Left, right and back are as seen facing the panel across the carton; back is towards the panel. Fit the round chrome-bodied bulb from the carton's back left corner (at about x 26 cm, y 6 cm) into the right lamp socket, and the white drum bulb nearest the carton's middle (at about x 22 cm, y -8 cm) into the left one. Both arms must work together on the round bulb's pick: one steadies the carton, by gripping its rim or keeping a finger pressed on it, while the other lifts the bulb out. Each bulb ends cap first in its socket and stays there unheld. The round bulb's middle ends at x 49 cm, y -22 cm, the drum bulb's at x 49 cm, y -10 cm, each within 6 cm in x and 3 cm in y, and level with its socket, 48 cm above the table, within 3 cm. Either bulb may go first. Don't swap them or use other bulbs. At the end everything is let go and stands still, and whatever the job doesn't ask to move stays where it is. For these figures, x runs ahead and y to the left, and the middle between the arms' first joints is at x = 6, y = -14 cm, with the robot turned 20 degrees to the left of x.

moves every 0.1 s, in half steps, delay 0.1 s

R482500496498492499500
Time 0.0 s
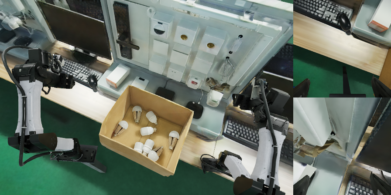C559 R623674357505557582600502493092 L401672374502589546600502491092

R463502493495484495500
R418498487489464489500
R383492482485448481500
R362478479487436475500
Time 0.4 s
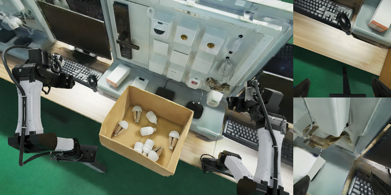C559 R613678355494565576600502506092 L401672374502589546600502491092

R357468483492432471500
R356472481494432469500
R359476482494432469500
R359476482497432468500
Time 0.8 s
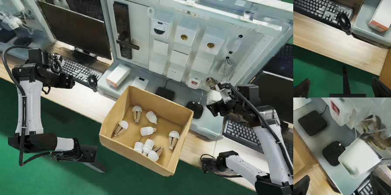C559 R585678350472576559587494548092 L401672374502589546600502491092

R357476485498430469500
R355478483500428469500
R353478484502426470500
R348480483505422472500
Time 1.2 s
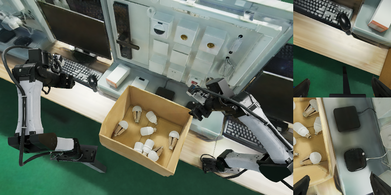C559 R560678345466586538557487581092 L401672374502589546600502491092

R346480483507420473500
R353486484508422475500
R359492484508424475500
R379516489504436478500
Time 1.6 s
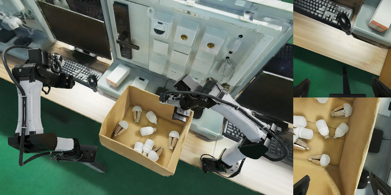C559 R534679341469593520516484597092 L401672374502589546600502491092

R392538492503446481500
R417576493497464480500
R428602494495476481500
R437622496492488479494
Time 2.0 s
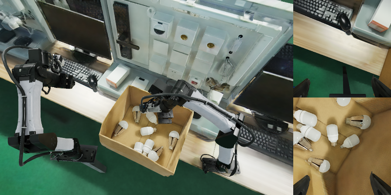C559 R518689339478597510489487599092 L401672374502589546600502491092

R445642494487492475494
R450652493486496473495
R452652492486498473500
R462614491488500480500
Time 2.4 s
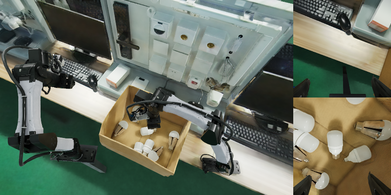C559 R509712338491600502482496598085 L401672374502589546600502491092

R468578496493502488500
R470526504
R474496505503502505500
R480488503504500507500
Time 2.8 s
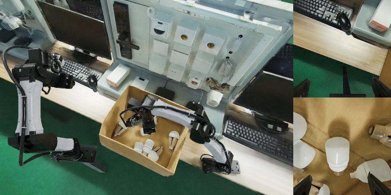C559 R506726337502600497482503598085 L401672374502589546600502491092

R482492503503500505500
R486494502
R486494502
R488496501
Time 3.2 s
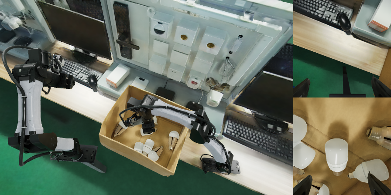C559 R505726337500600497482503598085 L401672374502589546600502491092

R492498500
R496502501
hold
hold
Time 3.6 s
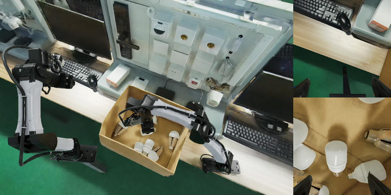C559 R504725337499600498482502598085 L401672374502589546600502491092

hold
hold
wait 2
R505506488500500500478
R512512476500498500478
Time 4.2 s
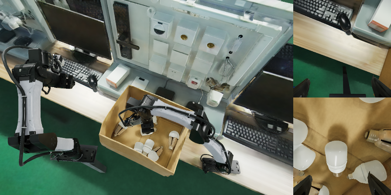C559 R504725337499600498482501598079 L401672374502589546600502491092

R518528474498498499489
R516524481
R511514493
R509512495
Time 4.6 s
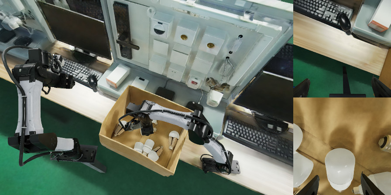C559 R504735335501600497481503598063 L401672374502589546600502491092

R509510495
R509510495
R509506495
R511504495
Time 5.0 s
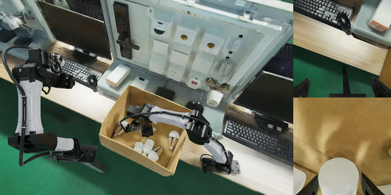C559 R504742335500600498481502598063 L401672374502589546600502491092

R509496495
R509492495
R509488495
R509486495
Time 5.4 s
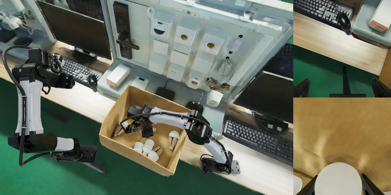C559 R504744335500600498481502598063 L401672374502589546600502491092

R509486495
R509486495
R509486495
R509486495
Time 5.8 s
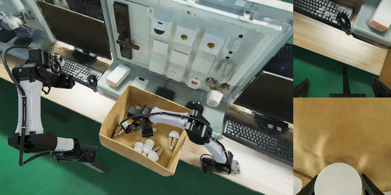C559 R505744335499600498481502598063 L401672374502589546600502491092

R506486498
R500486500
R498488501
R498492501
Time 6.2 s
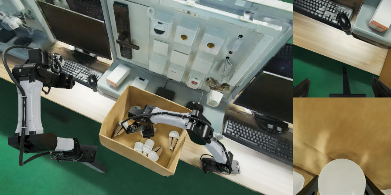C559 R506743334500600498481502598063 L401672374502589546600502491092

R500496500
hold
hold
hold
R500500500500502500460
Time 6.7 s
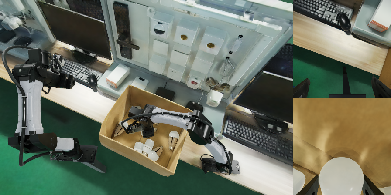C559 R505743334499600498481502598063 L401672374502589546600502491092

R500500500500500500460
R500500500500500500476
R500500500500500500476
R500500500500500500476
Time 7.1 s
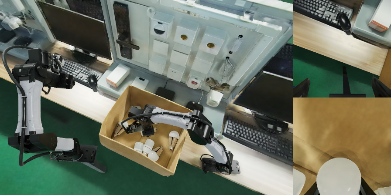C559 R505743334499600498482502598048 L401672374502589546600502491092

R500482500
R500466500
R495420503
R484376509504500507490
R471342516509500518490
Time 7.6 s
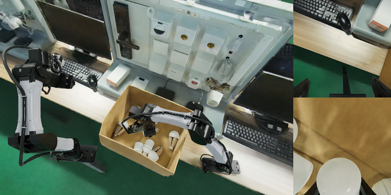C559 R509737333505600495482505598048 L401672374502589546600502491092

R472332518513500524490
R476332517514500529490
R480336518518502535490
R488340524520498544490
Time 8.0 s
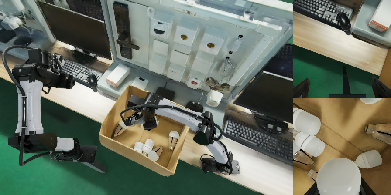C559 R506711334495600500481499598048 L401672374502589546600502491092

R496342530524496550490
R512346544525488553490
R519348563526482559490
R535366577532472556490
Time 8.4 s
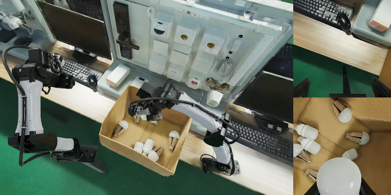C559 R506685339468594513483481597048 L401672374502589546600502491092

R544388579534462551490
R545402581545454544490
R542404580555450541490
R542402578566450536490
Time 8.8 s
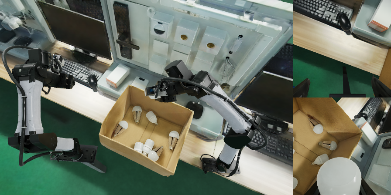C559 R514662355437573528484453587048 L401672374502589546600502491092

R541400574573452532490
R541400574583456523490
R540404572588458518490
R538416573584464511490
